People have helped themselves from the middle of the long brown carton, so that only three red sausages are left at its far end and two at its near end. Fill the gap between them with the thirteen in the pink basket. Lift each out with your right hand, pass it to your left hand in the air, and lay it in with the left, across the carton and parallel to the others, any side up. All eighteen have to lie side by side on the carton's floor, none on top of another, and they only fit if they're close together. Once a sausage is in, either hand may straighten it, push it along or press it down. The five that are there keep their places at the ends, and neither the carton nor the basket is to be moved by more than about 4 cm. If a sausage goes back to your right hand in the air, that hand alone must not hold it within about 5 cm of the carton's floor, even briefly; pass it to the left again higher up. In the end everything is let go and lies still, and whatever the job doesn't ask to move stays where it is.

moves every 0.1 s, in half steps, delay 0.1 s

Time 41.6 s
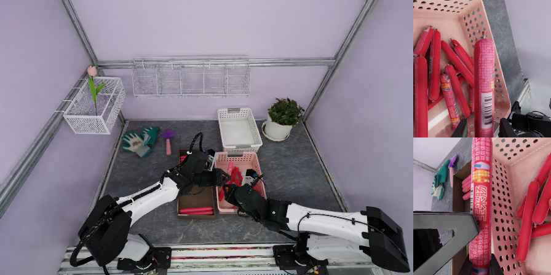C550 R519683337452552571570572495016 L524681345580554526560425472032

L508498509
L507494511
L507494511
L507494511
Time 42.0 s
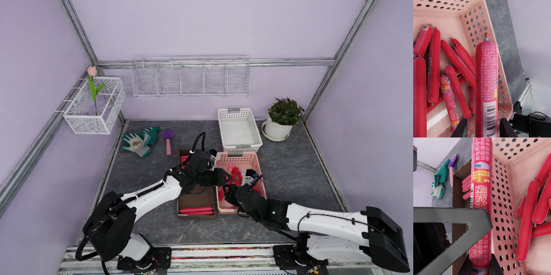C550 R519683337452552571570572495016 L525680346580554526560425472032

L505498506500500500478
L502500504500500500478
L502502501500500500488
L502500501500500500495
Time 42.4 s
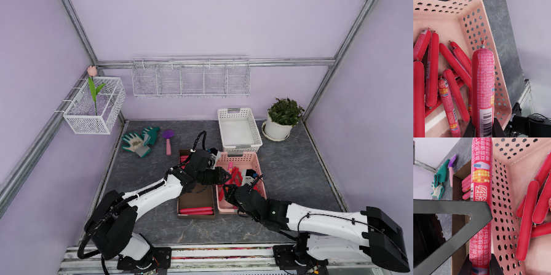C550 R519683337452552571570572495016 L525680346580554526560425472016

R500502500500500500514 L501502498500500500495
R500502500500500500512 L500504497500500500495
R505498494498500496508 L494510495503504502505
R509494489495502494500 L486516495505510506500
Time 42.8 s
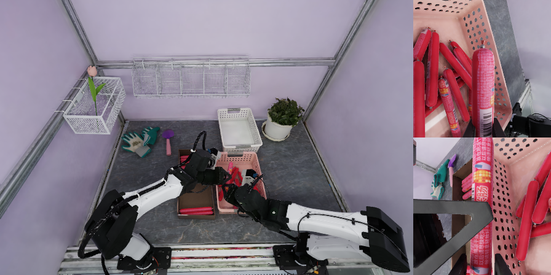C550 R519683337452552571570571495028 L525680346580554526560425472016

R526498477490502487500 L470524499512522514500
R537496468485504483500 L458532502516532522500
R541496474482508481500 L434534517521538529500
R542508482480510474500 L419528526524542531500
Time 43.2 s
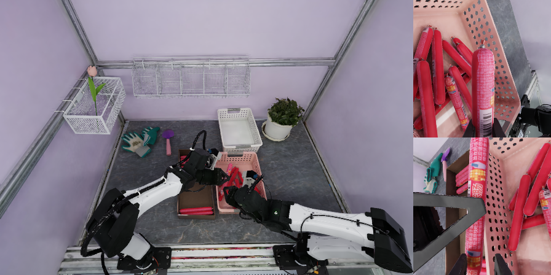C550 R522684333455560567575566492028 L521684348578559520562432460016

R522504497481510475500 L415526525523546528500
R506496505483510476500 L415528518519546528500
R498492509483510479500 L425530508513542523500
R499494507483508479500 L428536507512544524500
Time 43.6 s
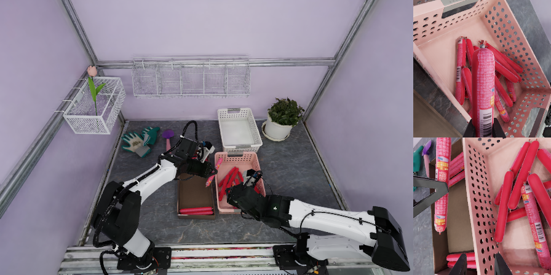C550 R522683332465570563582555485028 L508686357573567516562447442016

R508498506480508477500 L431538510513548525500
R512502504484508482500 L450530502510540520500
R515504504482508481500 L451530497510540520500
R516504502482510478500 L452528496513542523500
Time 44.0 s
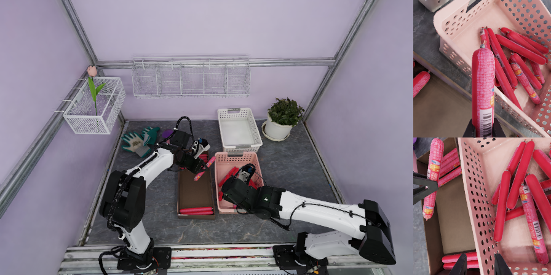C550 R522683333474578557587544480028 L499691362566574508554460426016

R511502506478510476500 L449528503515546527500
R511502506478510476500 L445532508517546531500
R516504505477510474500 L448530502517546534500
R520504503477510472500 L452530496516548535500
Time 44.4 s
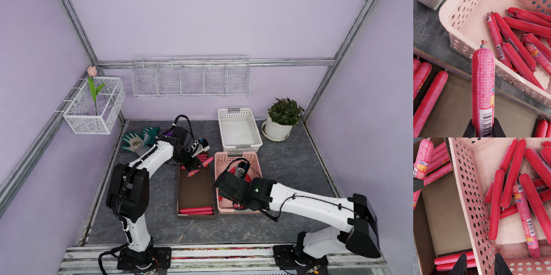C550 R521683335482584551591534475028 L494693366559580505543474414016

R520502500482510478500 L461522488509534527500
R520504498482510478500 L463520489508534526500
R522504497480510477500 L464520487509534527500
R517500501485508481500 L470516489506528522500
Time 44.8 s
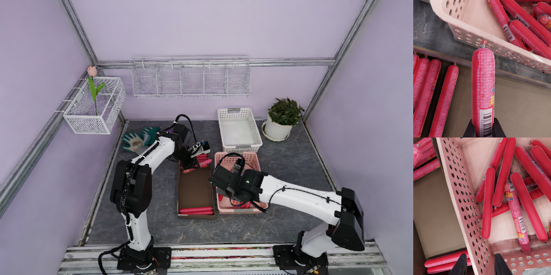C550 R521683336492589544593523471028 L491695368550587503529487405016

R515502504483508479500 L473516489508530526500
R516500502481510475500 L476516489508534529500
R509498507484510478500 L480514490508530526500
R508500506485508481500 L484514485503524522500
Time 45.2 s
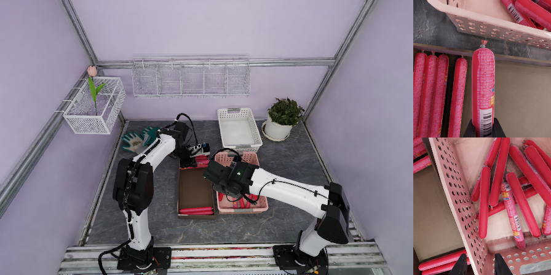C550 R519683338500592539594513468028 L488696370541591505516498401016

R513502503488508483500 L488512480499518517500
R514500501490508487500 L488512480495512514500
R516500499493506489500 L489510481493508509500
R517500498495506494500 L490510480492504507500
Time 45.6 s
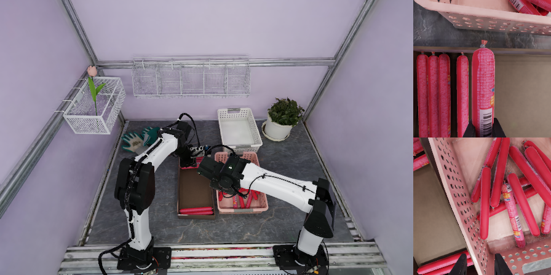C550 R518683338504593535594508467028 L488697371537593505509502400016

R517500498496506495500 L492508478491502505500
R513498500496506495500 L492508478491502505500
R513498500498506496500 L493508479492500504500
R510498500498506496500 L497506485493500502500
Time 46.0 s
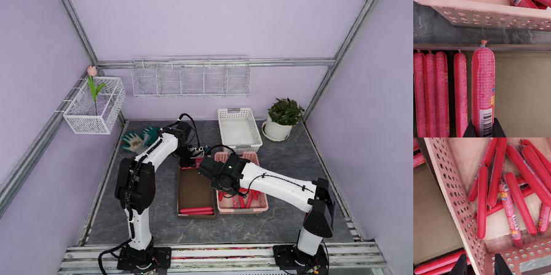C550 R519683338506594534594506467028 L487697369535594503508500400016

R507500501 L497504490
R504500501 L499504492
L499504494
L500504497
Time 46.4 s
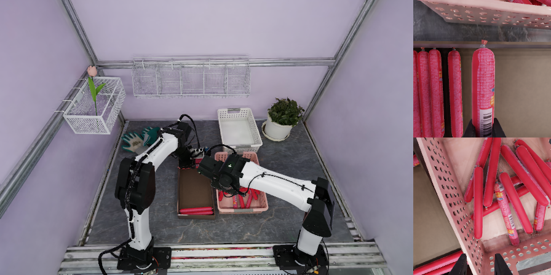C550 R520683338508594533593505465028 L487697368535594502508499400016

L500504497
hold
hold
hold
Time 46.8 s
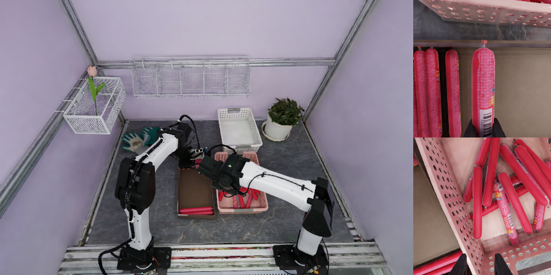C550 R521683338508594533593505464028 L486698368534594501508498400016

hold
hold
hold
hold
L500498503
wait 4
R499502504500494500506 L501508511
R499506507499488502506 L502516520
R516512512495474504500 L501538531500502503500
R532520515492462504500 L502554542
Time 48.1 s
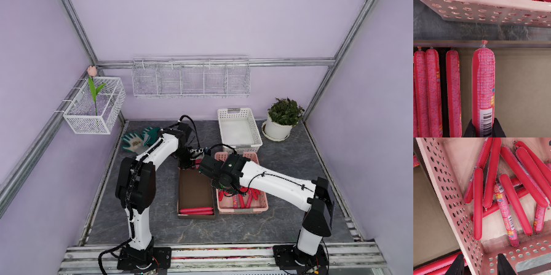C550 R522685340507594533595503469033 L487702369534594499508496400016

R548522510488452506500 L503562538
R545510507487444513500 L501564528507502501500
R541504506489440517500 L498550516507502501500
R536508505489438517500 L496546505
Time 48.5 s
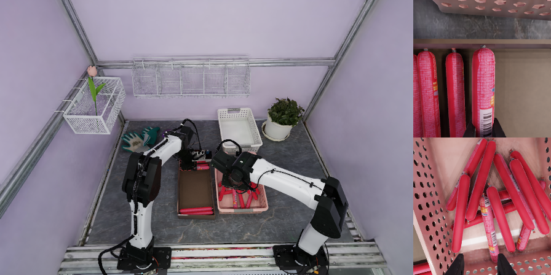C550 R533689344501596527599503487033 L487711371534594499507497400016

R536512505488438516500 L495530504
R533514506488438516500 L495520504
R518510506491448515500 L493510509
R504504505495456514500 L493506515
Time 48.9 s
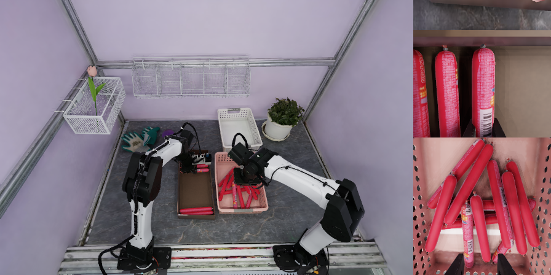C550 R541692347494598520600505505033 L487713371534594500507498400016

R481522508499468514500 L492506519
R469546511499476512500 L492504527
R467574510498484509500 L493502525
R468592508497490508500 L492498519
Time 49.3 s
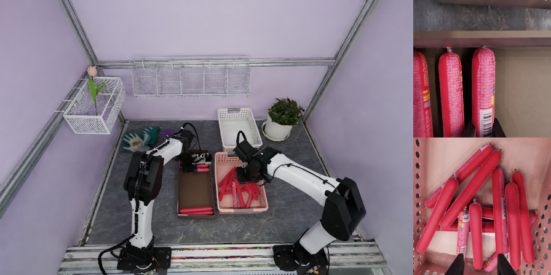C550 R540697350490598519598507516033 L488714373534594501506498400016

R474586505498492509500 L491498511
R478568503501494511500 L491500508
R481556498503494512500 L491500508
R485536493501494511500 L491500505499498502514
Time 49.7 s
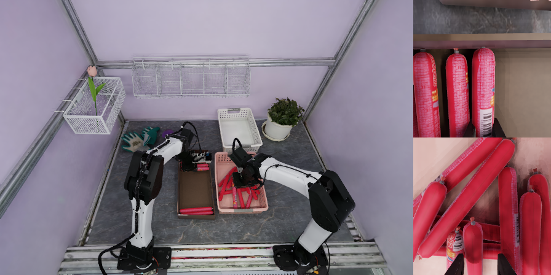C550 R539709350490598518598507516033 L488714374534594501506499400016

R489524489500494510500 L491502505499498502509
R487512490500494510500 L493502502499500502505
R487508490499494507500
R489506489499494507500 L500494500
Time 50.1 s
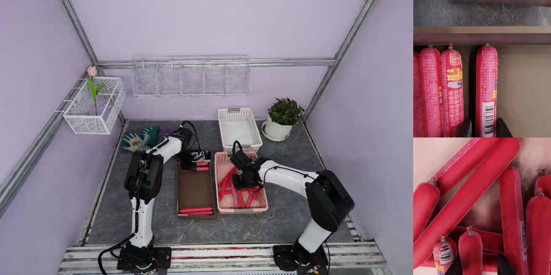C550 R539712350489598519598508517033 L487714375534594501507499400025

R489504489498494506500 L500486500
R490504490498494506500 L501470496500498500500
R492502491498494506500 L502458491
R493502492498496506477 L510448475495490494500
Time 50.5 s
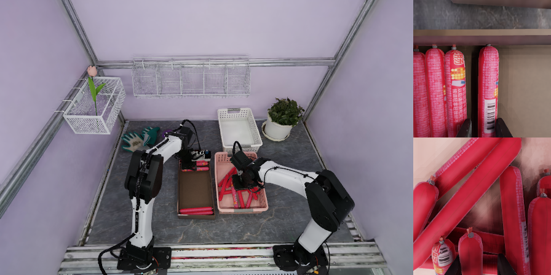C550 R539712350488598519598508518033 L486712375533594500506498400025

R495500494499498504477 L521434466491482488500
R496500495499498504487 L538420458489474481500
R500498497499500502494 L551414454485470473500
R501486498499500502494 L559420447482468471500
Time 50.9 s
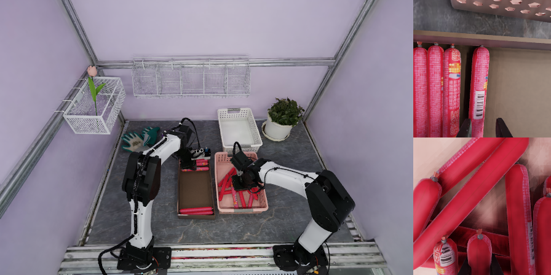C550 R538713349486597519598510519016 L488705372537593500516494402025

R501476498498502503495 L560428440478466470500
R504446495500506510505 L554436441477468472507
R508418496502512517500 L550438445478468473507
R510408500505516519500 L542444456483474476505
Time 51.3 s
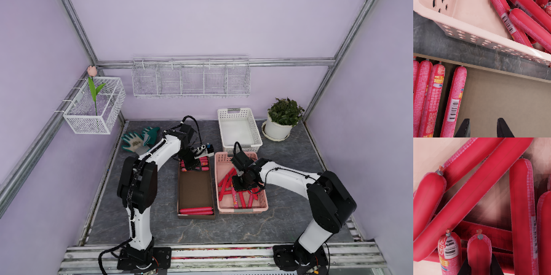C550 R538707348481597518597516518016 L495696365547588498531481407031

R509400502507520523500 L540448458484476478500
R506400499504522524500 L539448460486476476500
R503400500503524525500 L539448460487476477500
R491400505503528532500 L551432451487474475500
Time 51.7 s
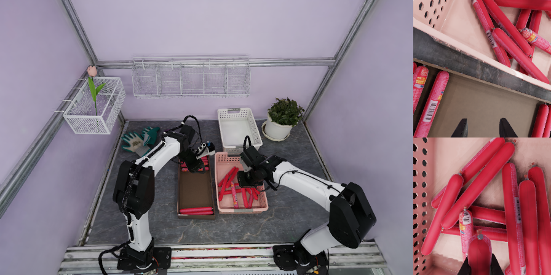C550 R539694347471593523596527511016 L499692360553585497541471413031

R480404510503530538500 L561418444487472472500
R468424521503530538500 L566412438488472470500
R457438532505528536500 L565412436487474472500
R449446546506528535500 L561416441488474473500
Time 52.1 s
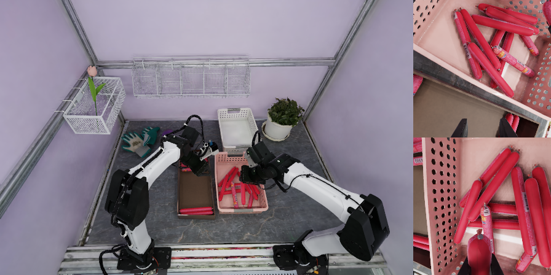C550 R536687347461588525592540501016 L506683352560580498547463420031

R456452544509522527500 L546438460490480480500
R455448548510526533500 L545450472487478477500
R451448550509530537500 L549454480487474475500
R455456541511532544500 L552460492485470471500
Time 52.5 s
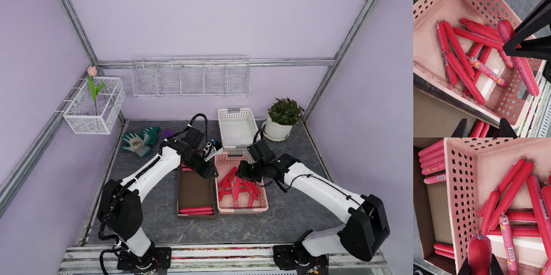C550 R532682352453582532585552492016 L511677347565576500553454429031

R464470530512534547500 L553458501486468469500
R476478517509526537500 L541462509491476473500
R476468517510524536500 L529474502492478474500
R472456523515522537500 L519484492494482475500
